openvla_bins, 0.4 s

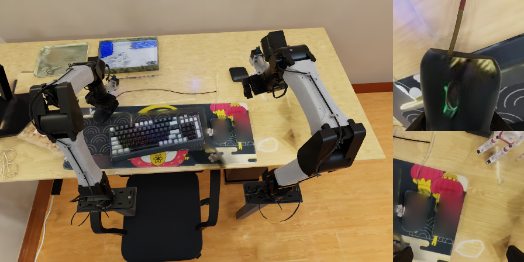R 221 -145 792, -6 15 99, 96 -26 10, 94. L -397 -97 964, -15 44 89, 91 42 -5, 63. Camera 862, -1 -46 -89

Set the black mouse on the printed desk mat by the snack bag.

128 128 128 128 128 128 255 102 155 118 129 115 103 151
